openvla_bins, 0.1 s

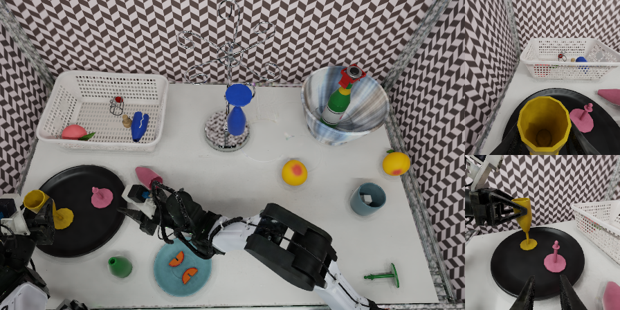R -264 121 783, -96 -20 22, 28 -83 48, 29. L -454 114 744, -3 -74 67, 100 0 5, 46. Camera 851, 3 -49 -87

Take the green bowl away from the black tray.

128 128 128 128 128 128 81 128 128 127 128 128 128 0
